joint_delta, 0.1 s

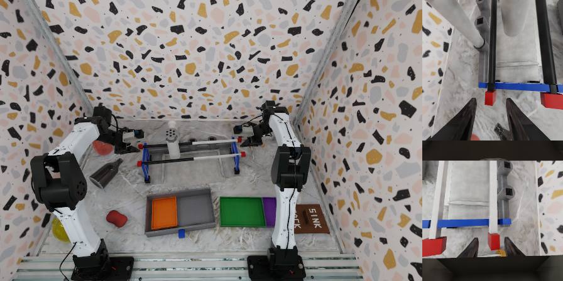R joints -2 134 126 -72 -36 -100, 493 -220 130, 15 59 -79, 96 10 26, 45. L joints 5 114 96 -55 34 88, 447 249 152, 29 -53 -79, -95 -11 -28, 46. Camera -128 -58 873, 64 -2 -77, -1 -100 1

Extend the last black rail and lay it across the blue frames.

R502473466531498509501 L496505480533498497499
